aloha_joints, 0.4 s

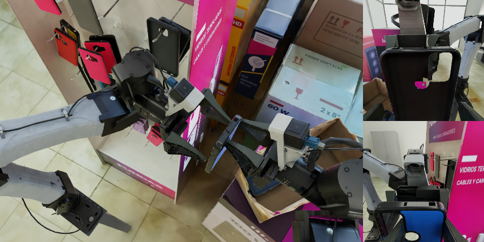R joints 27 79 62 22 -60 5, 274 -9 372, 5 100 4, 100 -5 -2, 45. L joints -24 80 57 25 70 -1, 260 21 336, -7 -100 1, -100 7 1, 88. Camera 65 -33 809, 37 24 -90, 54 -84 0
[-0.420, 1.397, 0.986, 0.429, 1.219, -0.025, 0.96, 0.465, 1.383, 1.082, 0.382, -1.055, 0.090, 0.49]

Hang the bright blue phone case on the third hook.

[-0.480, 1.431, 0.990, 0.459, 1.155, -0.034, 0.95, 0.465, 1.380, 1.081, 0.382, -1.056, 0.091, 0.44]
